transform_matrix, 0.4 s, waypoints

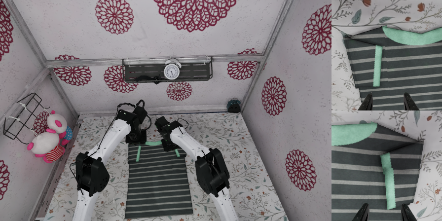R 441 -86 66, 27 -12 -96, 22 -96 18, 40. L 445 98 109, 14 -4 -99, 5 -100 5, 40. Camera -61 -44 887, 69 -1 -72, -3 -100 -2
right matrix: 0.937 0.223 0.267 0.441 0.261 -0.958 -0.116 -0.086 0.231 0.178 -0.957 0.066; gripper: 0.040
left matrix: 0.989 0.045 0.143 0.445 0.052 -0.998 -0.041 0.098 0.140 0.047 -0.989 0.109; gripper: 0.040

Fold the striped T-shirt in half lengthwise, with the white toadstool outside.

right matrix: 0.931 0.185 0.313 0.405 0.230 -0.966 -0.114 -0.145 0.282 0.178 -0.943 0.107
left matrix: 0.994 0.054 0.096 0.409 0.053 -0.998 0.019 0.041 0.097 -0.014 -0.995 0.098
